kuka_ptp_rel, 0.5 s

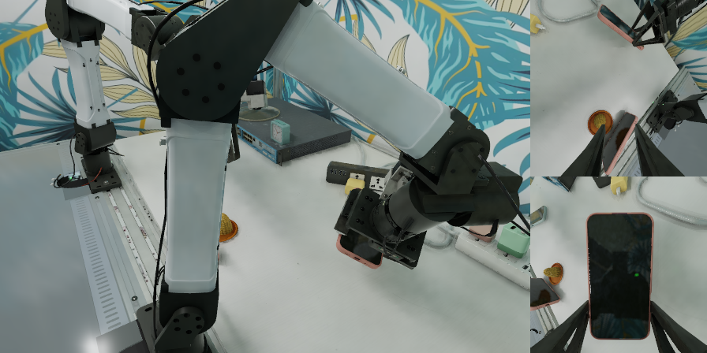R joints -24 97 65 -60 -38 -58, 304 -330 89, 22 57 -79, 59 -73 -36, 74. L joints -65 96 80 -36 2 -30, 186 -107 179, 22 -58 -79, -63 -70 34, 38. Camera -59 -598 432, 48 74 -48, 84 -54 0

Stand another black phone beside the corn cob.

R: PTP_REL {A1 3.57, A2 -5.13, A3 -6.21, A4 3.24, A5 -8.98, A6 9.63}
R: GRIP(32.7)
L: PTP_REL {A1 1.60, A2 4.40, A3 6.18, A4 3.48, A5 -3.92, A6 -16.38}
L: GRIP(42.6)
